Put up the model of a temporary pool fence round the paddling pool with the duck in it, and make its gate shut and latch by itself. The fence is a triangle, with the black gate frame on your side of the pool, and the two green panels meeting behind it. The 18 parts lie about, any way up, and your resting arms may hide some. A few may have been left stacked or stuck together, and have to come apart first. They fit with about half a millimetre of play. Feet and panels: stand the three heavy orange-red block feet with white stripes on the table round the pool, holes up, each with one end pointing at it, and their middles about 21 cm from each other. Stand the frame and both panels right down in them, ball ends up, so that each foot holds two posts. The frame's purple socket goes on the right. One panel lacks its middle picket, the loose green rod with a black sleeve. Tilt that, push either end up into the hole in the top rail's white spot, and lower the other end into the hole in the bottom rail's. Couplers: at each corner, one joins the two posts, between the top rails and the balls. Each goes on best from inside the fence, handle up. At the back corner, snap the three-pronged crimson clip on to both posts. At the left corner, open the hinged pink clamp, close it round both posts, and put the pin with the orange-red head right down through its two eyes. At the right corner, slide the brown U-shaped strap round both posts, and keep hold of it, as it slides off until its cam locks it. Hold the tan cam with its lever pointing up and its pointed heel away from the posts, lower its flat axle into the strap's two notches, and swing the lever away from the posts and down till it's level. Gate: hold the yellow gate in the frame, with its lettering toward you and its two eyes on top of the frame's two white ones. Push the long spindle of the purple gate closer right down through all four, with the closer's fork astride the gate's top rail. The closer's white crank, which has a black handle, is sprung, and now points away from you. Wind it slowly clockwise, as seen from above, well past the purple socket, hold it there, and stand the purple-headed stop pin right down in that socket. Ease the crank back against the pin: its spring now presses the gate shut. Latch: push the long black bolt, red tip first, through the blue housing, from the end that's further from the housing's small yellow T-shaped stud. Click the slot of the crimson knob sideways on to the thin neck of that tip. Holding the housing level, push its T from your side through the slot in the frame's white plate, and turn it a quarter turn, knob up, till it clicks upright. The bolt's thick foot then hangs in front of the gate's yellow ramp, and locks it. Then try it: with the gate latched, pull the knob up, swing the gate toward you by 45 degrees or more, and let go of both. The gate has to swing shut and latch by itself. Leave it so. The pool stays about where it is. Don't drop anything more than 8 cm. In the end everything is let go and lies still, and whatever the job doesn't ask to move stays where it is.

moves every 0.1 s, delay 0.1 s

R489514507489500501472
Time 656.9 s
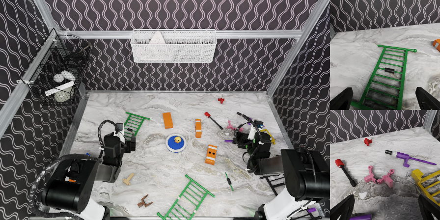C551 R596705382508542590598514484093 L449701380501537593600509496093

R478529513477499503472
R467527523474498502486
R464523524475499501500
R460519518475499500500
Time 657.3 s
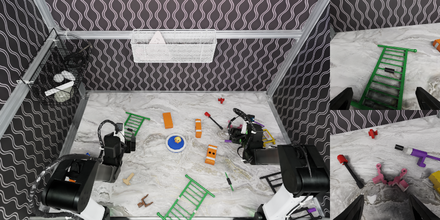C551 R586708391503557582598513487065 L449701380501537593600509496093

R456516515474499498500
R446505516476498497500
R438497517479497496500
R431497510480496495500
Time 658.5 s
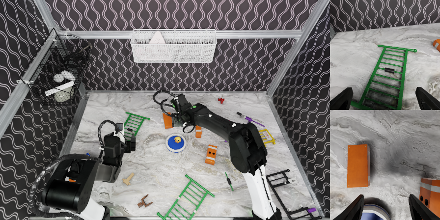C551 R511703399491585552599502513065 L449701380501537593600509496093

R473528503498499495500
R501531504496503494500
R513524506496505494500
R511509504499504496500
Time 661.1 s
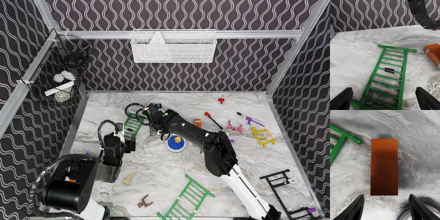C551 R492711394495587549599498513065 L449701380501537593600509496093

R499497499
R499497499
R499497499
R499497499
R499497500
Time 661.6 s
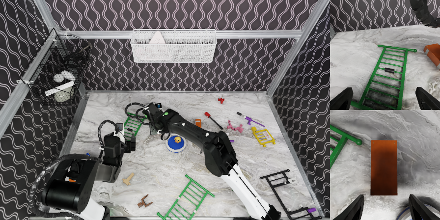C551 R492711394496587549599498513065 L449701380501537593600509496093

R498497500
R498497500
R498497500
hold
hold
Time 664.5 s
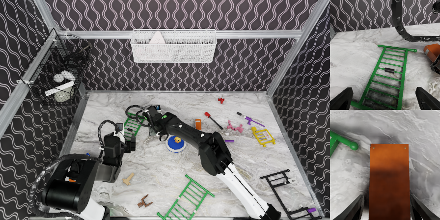C551 R490720399494586550599499513051 L449701380501537593600509496093

R501500499500500499483
R500500499500500500490
R501500500500500500490
R501500500500500500490
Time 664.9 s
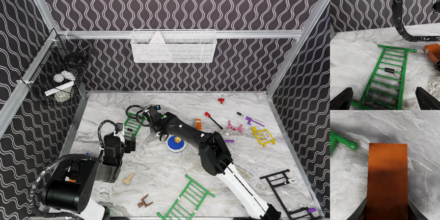C551 R490720399494586550599499513044 L449701380501537593600509496093

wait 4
R505503495497500498490 L515496505496505481466
R509506491495500495490 L530493510492509462466
R507498488494500497490 L543480514487513444483
R505489486493501498490 L548467515483514434500
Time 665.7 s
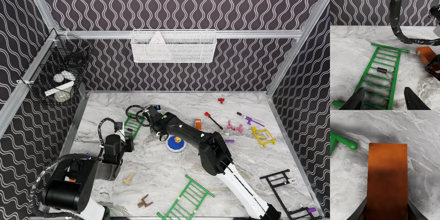C551 R490720399494586550599499513044 L455700382515540591598483491060

R483463496495503515490 L544458511480515434500
R460438508499506532490 L540451506478515436500
R449417515500511548490 L533444500475515440500
R447397520501515559490 L529438496472516443500
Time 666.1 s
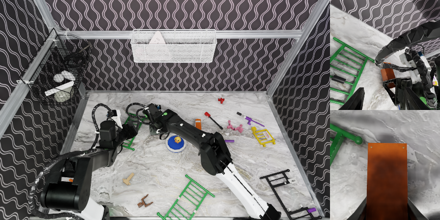C551 R487717396486589543599510510044 L464688388544536582573433490060

R452379515498515564490 L524432489469518446500
R458353514498515569490 L521429483467520448500
R462327511499512572490 L516428474463522452500
R464311506500508574490 L513427469460524455500
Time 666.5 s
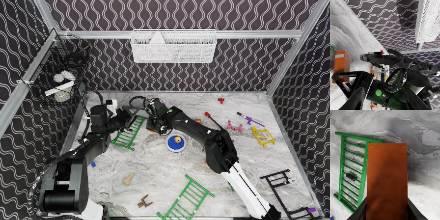C551 R479706395453581533582555482044 L469665389573523564523403508060

R472309493499502571490 L502421478471517464500
R481313482498497568490 L492416489482509473500
R495331473498494559490 L507438494489508483500
R506344467499492552490 L525460495492510489500
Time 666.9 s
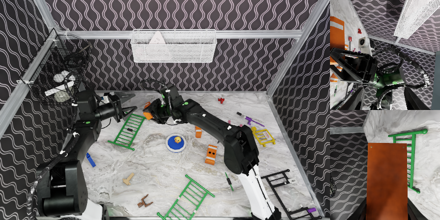C551 R477674392421554530542583464044 L467643388585511552495404528060

R511365470503493542490 L527482493494510494500
R515381476508495533490 L519493494495507497500
R509397485513496526490 L506496498498504498500
R503408490516496522490 L501496499
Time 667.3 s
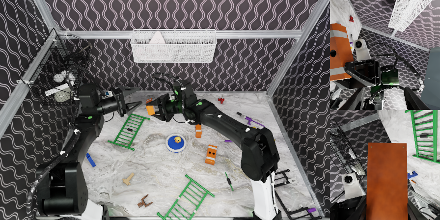C551 R481661385412539525524584452044 L474640386588509546493406533060

R498416493518496519490 L501496500
R498420493519496517490 L501495500
R498421493520496517490 L501495500
R499421494520496516490 L500495499
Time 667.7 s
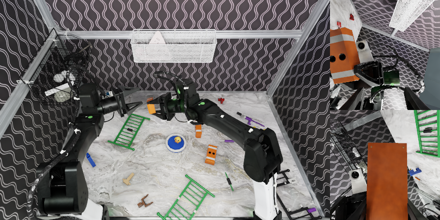C551 R481659385411537525521584450044 L474639386589509544493406534060

R499423494520497516490 L500497499
R499430496518498514490 L500498500
R499444499516499512490
R498463503512499509490
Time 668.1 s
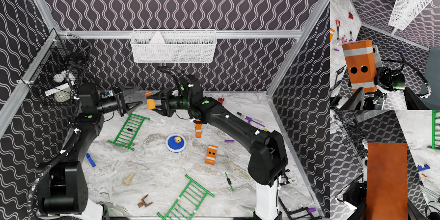C551 R481644383407526525514591460044 L475639386590509544493406534060

R497483505507500505490
R497498506503501502490
R498506506
R499508505
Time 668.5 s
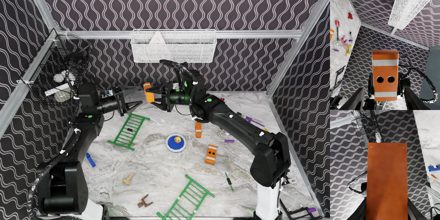C551 R481637383405519526510594467044 L475638386590509544493406533060

R499509505
R499510505
R499510504
R499510504
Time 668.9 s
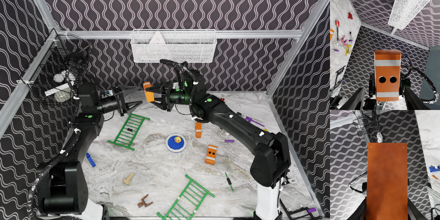C551 R481637383405518526509594468044 L475638386590509544493406533060

R499510504
R499510503
R499508502
R500505501
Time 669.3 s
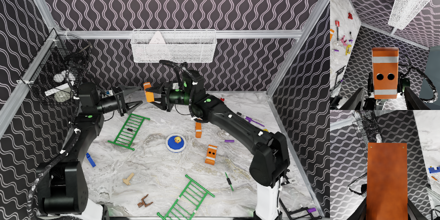C551 R481638384406519527509594467044 L475638386590509544493406533060

R500502499
hold
hold
hold
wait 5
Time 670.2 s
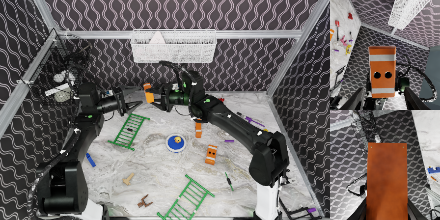C551 R480639384406520527510594466044 L475638386590509544493406533060

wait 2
L505503509499498500500
L511506517499497500500
L515506518
L518504514
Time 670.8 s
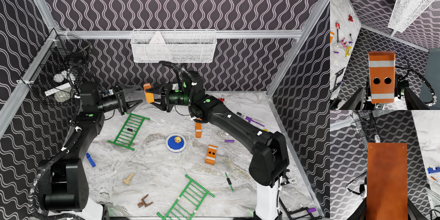C551 R480640384406520527510594466044 L475641390588509546492406534060

L520501507500500500500
L521498504501502500500
L515498502
L510499501
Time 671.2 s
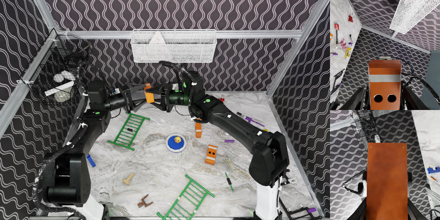C551 R480640384406520527510594466044 L481641392589510544493406534060

L505499500
L504499499
L504499499
L504499499
L504499499
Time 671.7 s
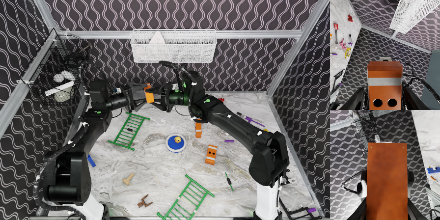C551 R480640384406520527510594466044 L481641392589510544493406534060

L503499499
hold
hold
L500500500500500500474
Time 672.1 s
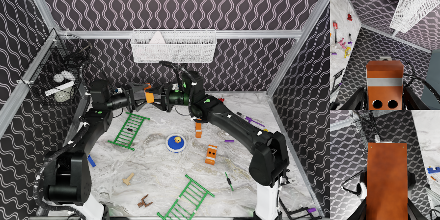C551 R480640384406520527510594466044 L482641392589510544493406534060

L500500500500500500474
L500500500500500500486
L500500500500500500491
L500500500500500500491
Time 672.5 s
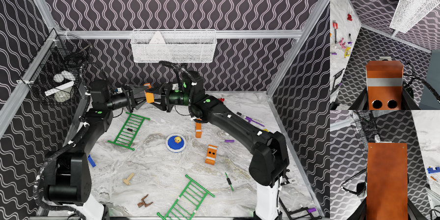C551 R481640384406520527510594466044 L482641392589510544493406534044

L500500500500500500490
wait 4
R500500500500500500514
R500500500500500500514
R500500500500500499511
R500503499 L500497499
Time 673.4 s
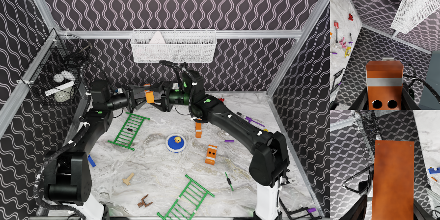C551 R481639384406518527509594468057 L482642392589510544493407536044

R501503500 L500497499
R501503500 L500496499
R501503500 L500496499
R500503499 L500496499
R500503499 L500497499
R500503500 L500497499
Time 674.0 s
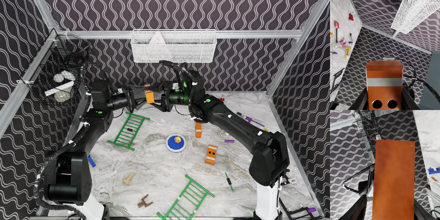C551 R481639384406519527510594468057 L482642392589510544493407536044

R500503500 L500497499
R500503500 L499497499
R500503500 L499497500
R500503500 L499497500
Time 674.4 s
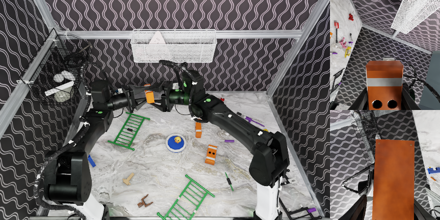C551 R481639384406519527510594467057 L482642392589510544493407536044

R500503501 L499497500
R500503500 L499497500
R500503501 L500497499
R500503500 L500497499
R500503500 L500497499
R508501495499498500500 L500497499
R517500491499497500500 L500498499
R526498490499498500500 L500498499
R531499494499501500500 L500498499
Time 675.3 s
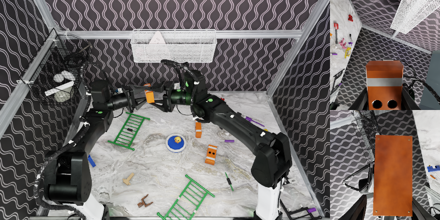C551 R483637382405519526510594467058 L482642392589510544493407535044

R522502499
R512505502
R502511502
R498522503497500497500
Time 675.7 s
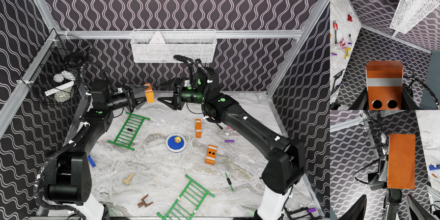C551 R491631381405515529506595471058 L482641392589510544493406534044

R497526503495499496500
R497524503495499496500
R497519503496500497500
R497519503496500497500
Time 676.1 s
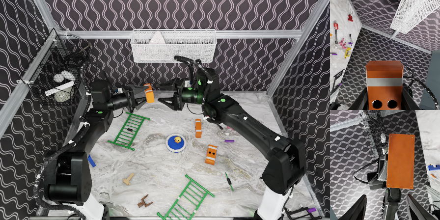C551 R491632381405516528508595470058 L482642392589510544493407535044

R497517503496500497500
R498511502497500498500
R499504501
hold
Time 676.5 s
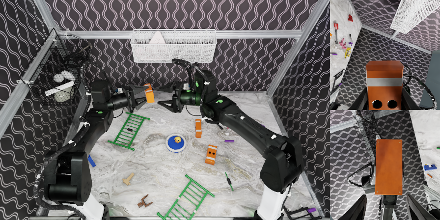C551 R491638382406520527510594466058 L482642392589510544493407535044

R500497499
R500496500
R500496500
R500497500
R500496500
R500496500
R500496500
R500496500
R518506501507504493500 L501524507508496515490
R536515503512507484500 L501549514516491531490
R559515501518511477500 L506567512521494542490
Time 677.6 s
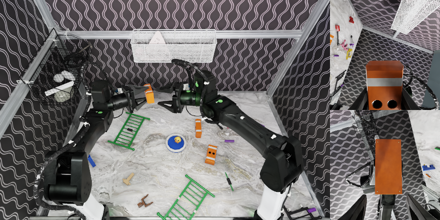C551 R492640381407524528515594469058 L482646393587515548501404530044

R576507499523514474500 L511575507522499548490
R582500493525513474500 L511579499521507550490
R579498487525511474500 L510582494520513552490
R565499485520509478500 L506584488518519552490
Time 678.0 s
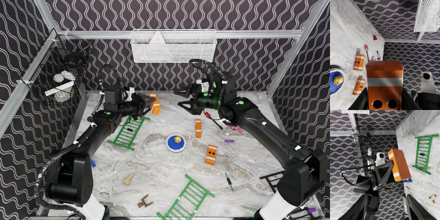C551 R512639381417534544531594485058 L487661392577537552538408510044

R553501486515507483500 L504583483516523553490
R533505491509505489500 L501578477514528551490
R518508495504503493500 L498573473512532550490
R509509499501502495500 L494568469510536547490
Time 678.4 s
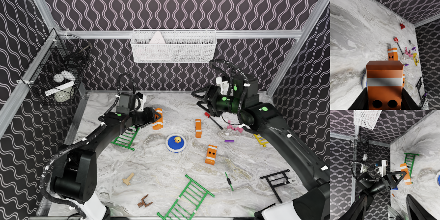C551 R527636377425537555544590498058 L491681385563564545576437484044

R507508500500502497500 L491565466507538546490
R506507499 L488559464505541544490
R505506499 L485556461502543543490
R504504499 L486550464502543539490
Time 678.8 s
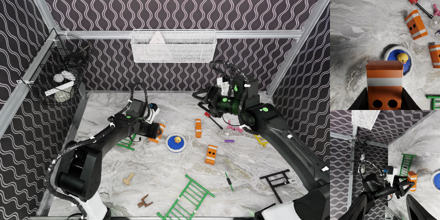C551 R528638377427540555546589498058 L490697374543584532581480445044

R503500499 L487544467501543536490
R502497499 L493541473500536528490
R502498499 L497542476498530522490
L494543478494520516490
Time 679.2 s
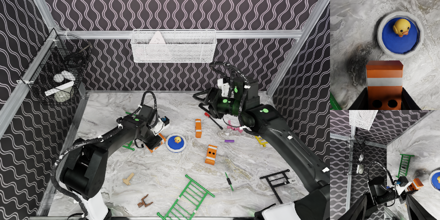C551 R528638376427540556547588498058 L490704367531591526561502420044

L489546476490512513490
L487539480490506510490
L489530484491503508490
L492522488493502506490
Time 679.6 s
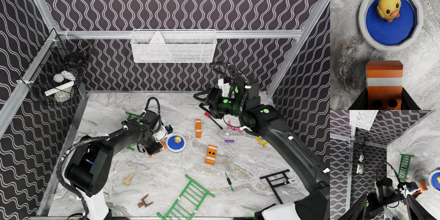C551 R529638376427540556547588498058 L489712363526594520550505414044

L493519490493502505490
L493519489493502506490
L492519488492501506490
L492517488492501505490
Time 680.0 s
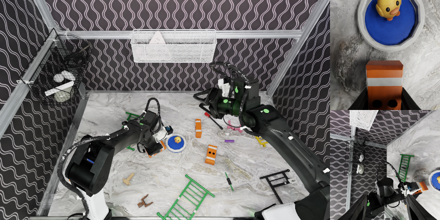C551 R529638376427540556547588498058 L489713363525595520549505413044

L493512489494501504490
L495506492496500503490
L497502495
L498502497
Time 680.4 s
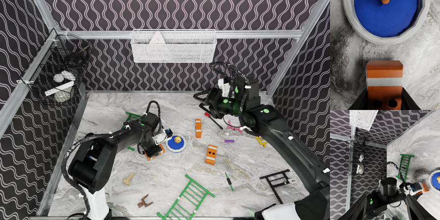C551 R529638376427540556547588498058 L487716361522596515549503413044

L500501498
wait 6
L500502502501499498490
L501505504501499497490
L501505504501499497490
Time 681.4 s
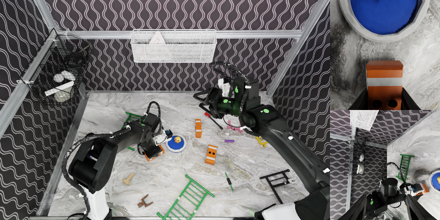C551 R529638376427539556547588498058 L487717360522597514549502413044

L502505504501499497490
L503504504502500497490
L503505503501500497490
L502506502
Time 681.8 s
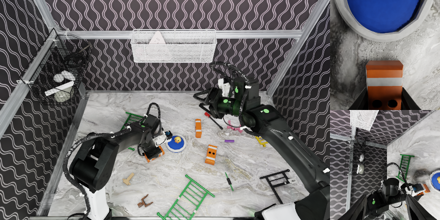C551 R529638376427539556547588498058 L487719360522597515549502413044

L502505502
L502504501
L502504501
L502504501
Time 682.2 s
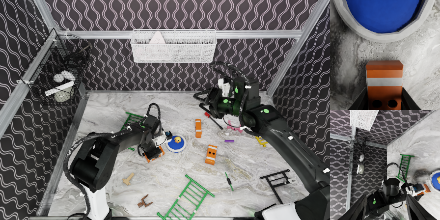C551 R529638376427539556547588498058 L487719360522596515549502413044

L502504501
L502504501
L502503501
L502503501
L502504501
L502503501
L502503501
L502503501
L502503501
L502502500500500499521
L502501499500500500521
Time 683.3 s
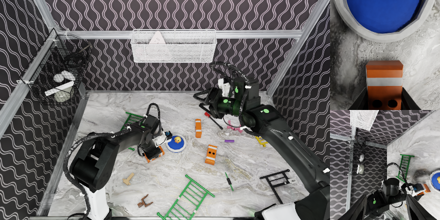C551 R529638376427539556547588498058 L487719361523596515549502413049

L501501498499500500514
L497502495497500502500
L495503493496500503500
L495503492496500503500
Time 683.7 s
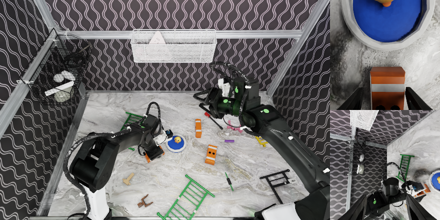C551 R529638376427539556547588498058 L489719362526595518549503413063

L495503492496500503500
L494503492496500503500
L495503493497500503500
L496502496498500502500
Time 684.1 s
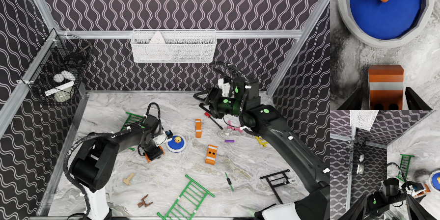C551 R529638376427539556547588498058 L488719361525596516549502413063

L497501498
L498501500
hold
hold
